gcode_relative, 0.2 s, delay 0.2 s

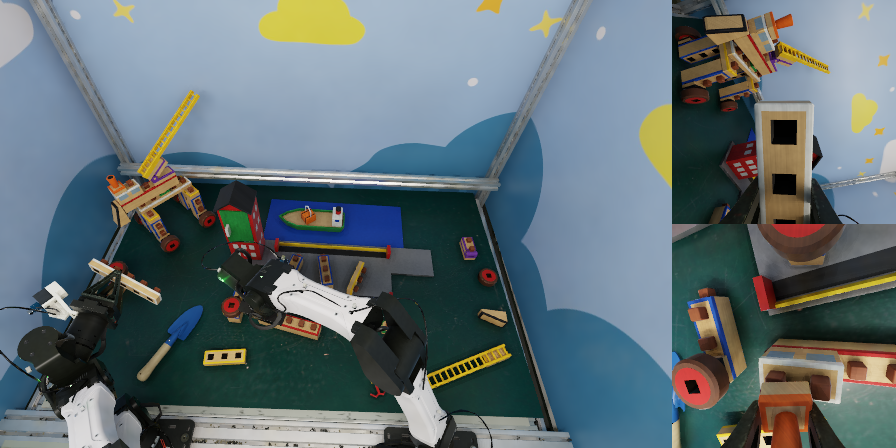R 259 77 89, 25 16 -95, -21 -95 -22, 30. L 258 375 217, 99 -13 4, -7 -25 97, 31. Camera -115 -76 901, 62 -1 -78, 3 -100 3

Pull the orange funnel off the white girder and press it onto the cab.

T1 G91 G1 X5.5 Y3.0 Z3.4 A0.4 B0.2 C-0.1 S0.0
T2 G91 G1 X0.0 Y0.0 Z0.0 A0.0 B0.0 C0.0 S0.0
